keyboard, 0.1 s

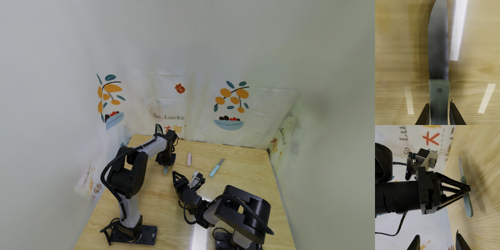R -48 728 313, -50 18 85, 10 98 -15, 36. L -103 801 406, -1 100 1, 99 1 -15, 20. Camera 838, 2 74 67, 100 -2 0

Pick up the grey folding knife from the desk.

L> r5 s2 q4 x13
